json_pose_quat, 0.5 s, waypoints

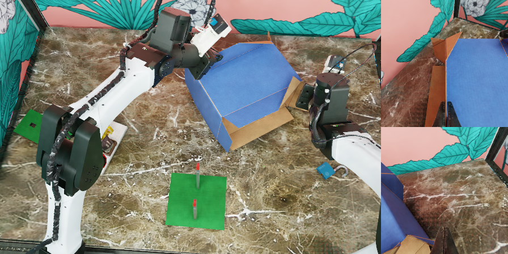R 467 -283 138, 84 -17 -52, -24 -97 -8, 0. L 513 -19 184, 44 -70 -56, -85 -52 0, 3. Camera -3 3 873, 41 5 -91, 6 -100 -2
{"right": {"position": [0.467, -0.283, 0.138], "rotation": [0.027, 0.862, -0.123, 0.491], "gripper": 0.000}, "left": {"position": [0.513, -0.019, 0.184], "rotation": [0.227, 0.772, -0.431, 0.409], "gripper": 0.003}}

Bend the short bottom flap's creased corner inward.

{"right": {"position": [0.453, -0.259, 0.111], "rotation": [0.035, 0.865, -0.129, 0.484]}, "left": {"rotation": [0.226, 0.771, -0.432, 0.410], "gripper": 0.000}}
